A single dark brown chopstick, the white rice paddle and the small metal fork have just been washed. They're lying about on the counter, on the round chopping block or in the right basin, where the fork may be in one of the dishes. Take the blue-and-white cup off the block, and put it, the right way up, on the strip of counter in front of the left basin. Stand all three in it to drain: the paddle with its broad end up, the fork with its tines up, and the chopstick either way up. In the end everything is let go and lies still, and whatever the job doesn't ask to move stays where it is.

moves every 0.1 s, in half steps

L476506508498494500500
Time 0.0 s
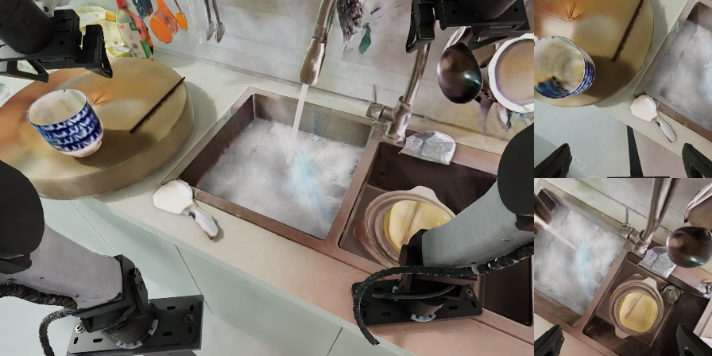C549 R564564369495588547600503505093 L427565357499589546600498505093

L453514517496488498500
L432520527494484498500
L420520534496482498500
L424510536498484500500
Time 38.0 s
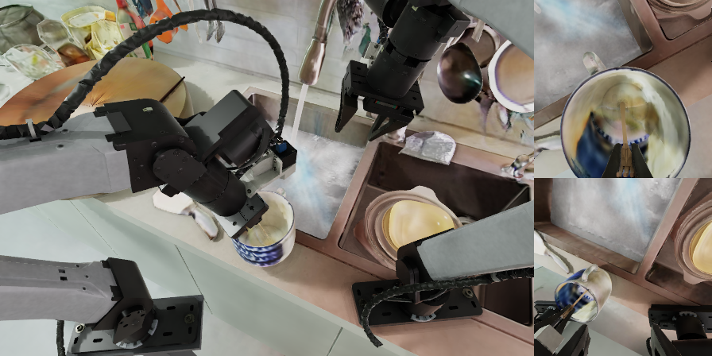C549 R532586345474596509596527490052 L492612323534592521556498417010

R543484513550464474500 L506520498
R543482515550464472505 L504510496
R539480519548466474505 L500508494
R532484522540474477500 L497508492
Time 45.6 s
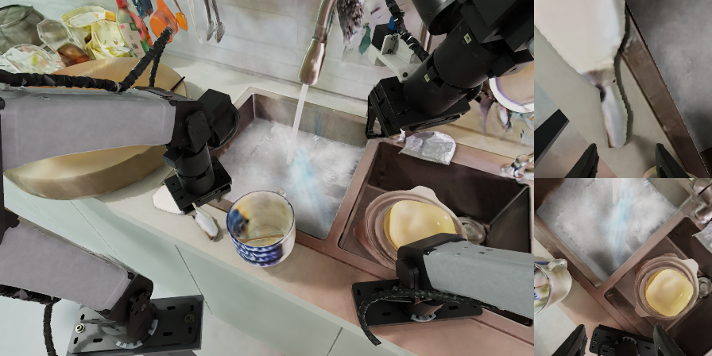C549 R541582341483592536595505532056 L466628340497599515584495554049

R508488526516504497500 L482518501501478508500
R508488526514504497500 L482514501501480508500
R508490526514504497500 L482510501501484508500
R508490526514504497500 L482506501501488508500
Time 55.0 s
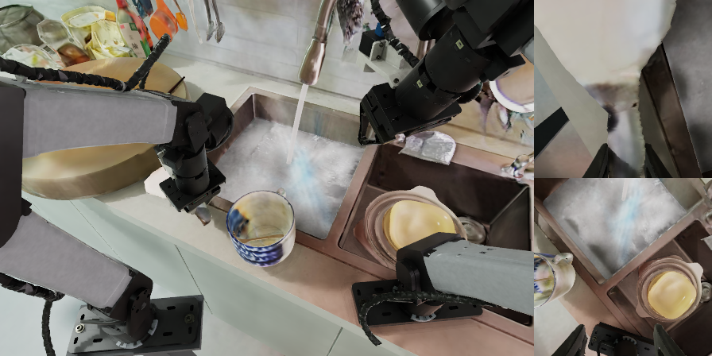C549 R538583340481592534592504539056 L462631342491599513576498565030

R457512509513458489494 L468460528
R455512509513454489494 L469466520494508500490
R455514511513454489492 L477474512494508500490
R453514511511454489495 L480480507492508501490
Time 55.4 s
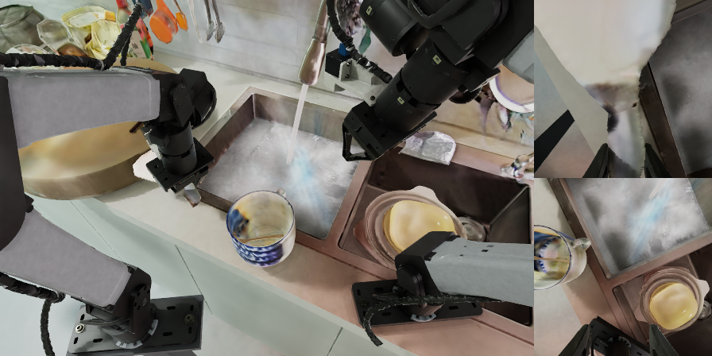C549 R530587335477594527577501564048 L457623348490598515576497565030

R451514512511454491494 L488490503494508500490
R449514510511452491500 L492496501494506498490
R449514510512452493494 L498502496494506498490
R444514506512450493495 L500504496494504498490
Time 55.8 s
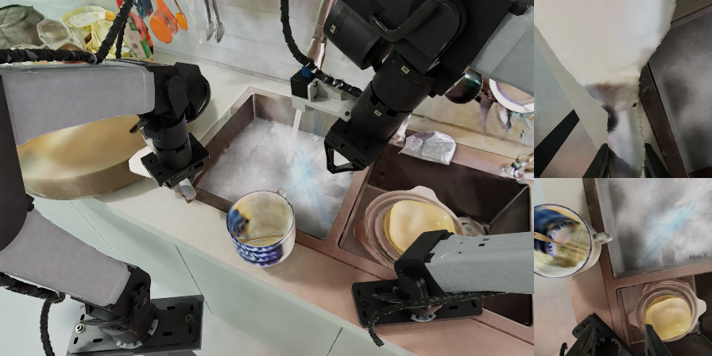C549 R523590333477595519558498581041 L455622348490598514577499564030

R442516506510450495493 L502504498496504498490
R440518504510450495495 L504506498496504498490
R442516502508450497493 L504506500
R440518502508448497495 L504506500
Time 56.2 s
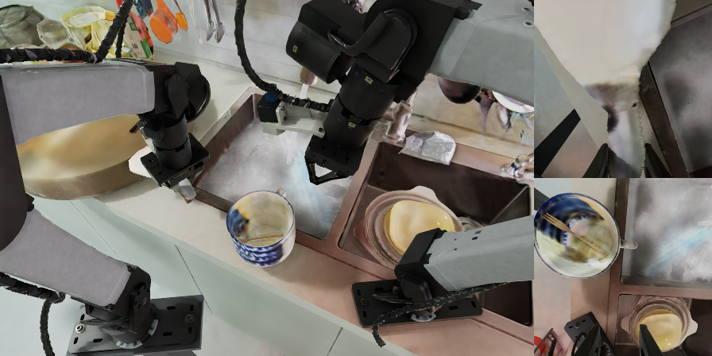C549 R515594330478597511535497594032 L455621348490599514577499564030

R440520500506448498492 L504506500
R438520500506448498494 L502506500
R436518501506448500494 L504506500
R436516501506448502500 L504506500
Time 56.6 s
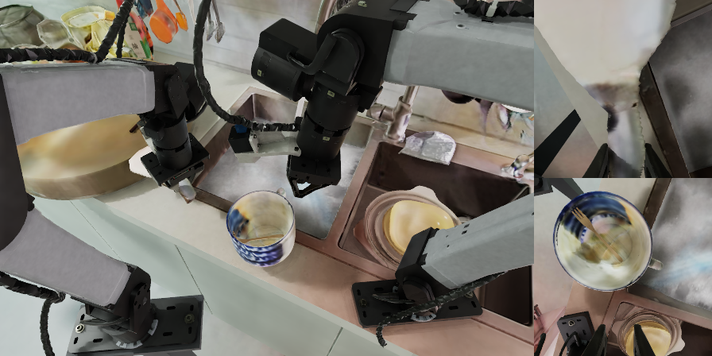C549 R509599326482598503513499599024 L455622348490599514577499564030

R434514501506446504500 L502506500
R432514501506446504500 L504506500
R434518503506446504500 L504506500
R440520502506450504500 L502506500
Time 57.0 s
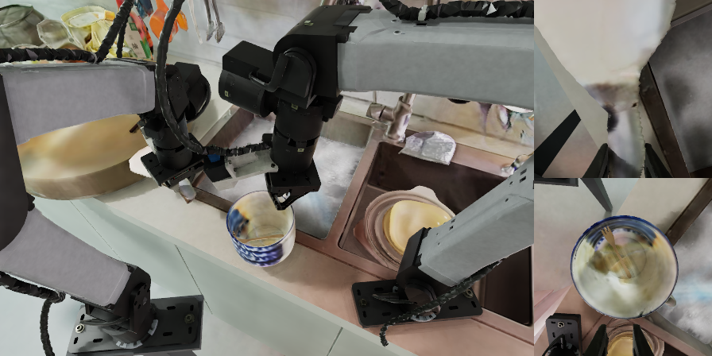C549 R501605323487599495483502599023 L455622348490599514577499563030

R452514505506460506500 L502506500
R458510507507466508500 L504506500
R461506511507470508500 L504506500
R461506511507474508500 L502506500
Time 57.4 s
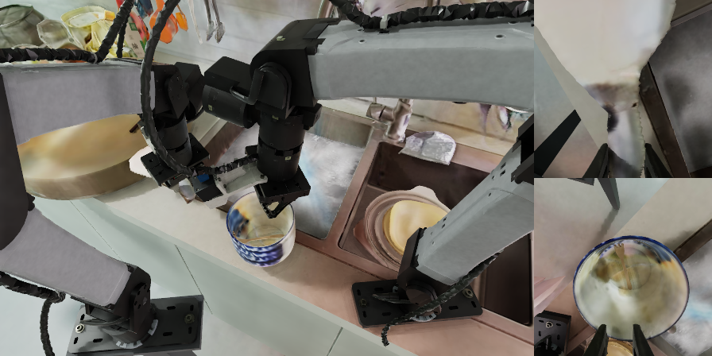C549 R497608322489599492468504595023 L455622348490599514577499563030

R465506511507478508500 L502506500
R469504508505480508500 L504506500
R469504508505482508500 L504506500
R469506508504482506500 L504506500
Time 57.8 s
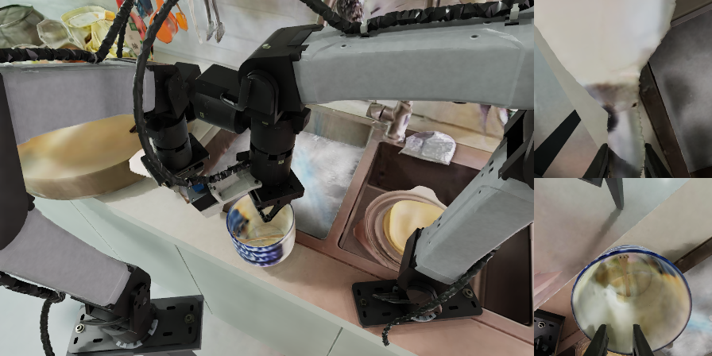C549 R495610321491599491460505591023 L455622348490599514577499563030

R471504510504484506500 L502506500
R473502510504486506500 L504506500
R477498512507490508500 L504504500
R479496512507492508500 L502504500
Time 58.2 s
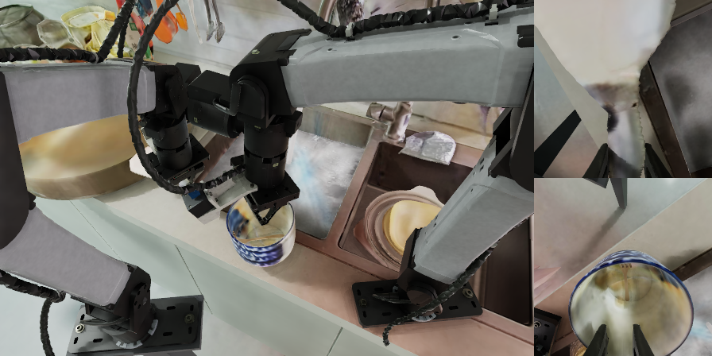C549 R494611321492599490455506589023 L455622348490599513577500563030

R481494511505494508500 L504502500
R481494513505496508500 L504504500
R481494513505496508500 L504504500
R483496513505498508500 L504504500
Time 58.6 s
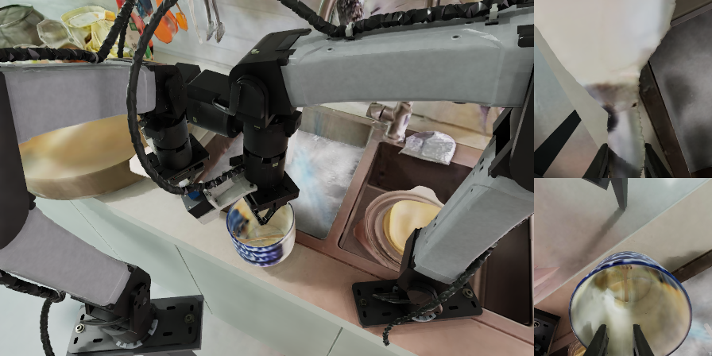C549 R494611321492599490454505589023 L455622348490599513578500563030

R483496513505498508500 L504504500
R483496513505498508500 L502504500
R483496513505498508500
R483496513507498508500
R485496513506498506500
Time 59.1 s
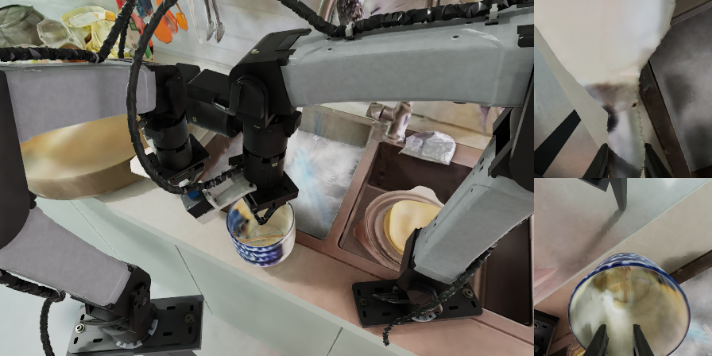C549 R493611321491599490454505589023 L455622348490599513578500563030

R487496513504498506500
R489496511504498504500
R489496511504498504500
R489496511504498504500
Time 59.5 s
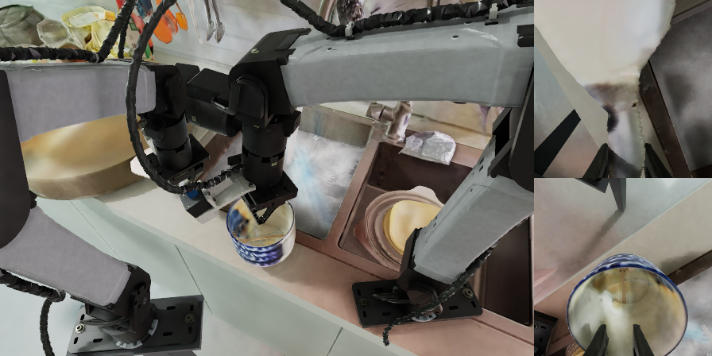C549 R493611321490599490453504588023 L455622348491599512578500563030

R491498511504498504500
R491498511
R491498511
R491498511
R491498511
R491498511
R493498509
R496498506
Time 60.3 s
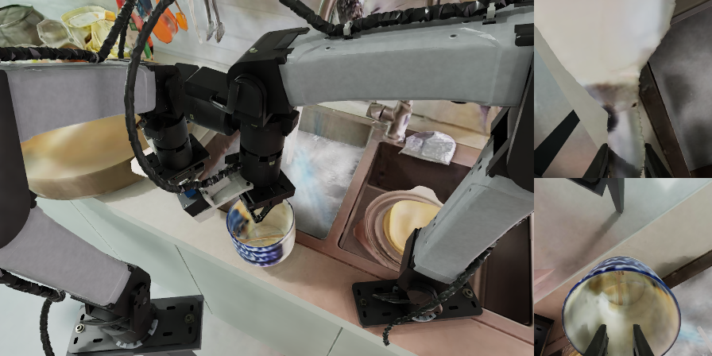C549 R491610321489599491452503588023 L455622348491599513578499563030

R500500504
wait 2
R500512500
R498524498
R498542494
